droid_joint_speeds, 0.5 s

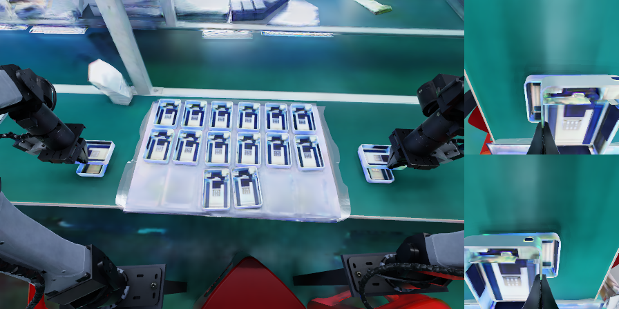R joints -15 89 57 -59 0 80, 243 -373 62, -2 1 -100, -100 9 2, 2. L joints 23 103 72 -60 0 -63, 292 430 59, -2 -1 -100, 100 -9 -2, 2. Camera -11 62 566, 51 -3 -86, -5 -100 1

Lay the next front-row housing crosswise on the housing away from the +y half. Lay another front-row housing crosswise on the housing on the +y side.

[0.00, 0.03, -0.07, 0.11, 0.00, 0.00, 1.00, 0.00, 0.03, -0.06, 0.10, 0.00, 0.00, 1.00]
